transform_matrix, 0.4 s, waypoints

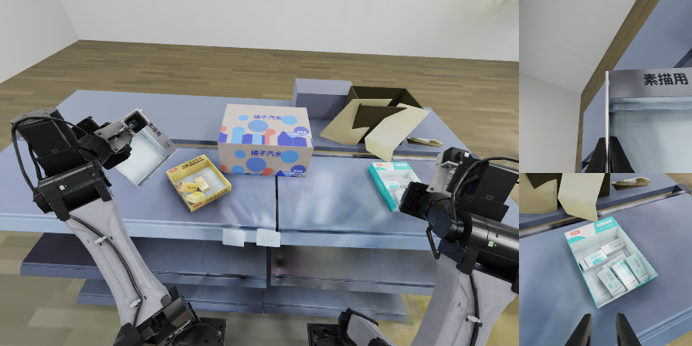R 222 -320 445, 76 -32 -57, -38 -92 1, 23. L 317 382 522, 98 8 -19, -12 -51 -85, 5. Camera -108 47 844, 69 0 -73, 4 -100 3
right matrix: 0.530 -0.382 0.757 0.222 -0.214 -0.924 -0.317 -0.320 0.820 0.007 -0.572 0.445; gripper: 0.023
left matrix: 0.171 -0.124 0.977 0.317 -0.854 -0.513 0.085 0.382 0.491 -0.849 -0.194 0.522; gripper: 0.005

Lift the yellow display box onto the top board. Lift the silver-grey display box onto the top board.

right matrix: 0.530 -0.382 0.757 0.222 -0.213 -0.924 -0.317 -0.320 0.820 0.007 -0.572 0.445; gripper: 0.024
left matrix: 0.509 -0.085 0.857 0.308 -0.232 -0.972 0.042 0.483 0.829 -0.220 -0.514 0.421; gripper: 0.002
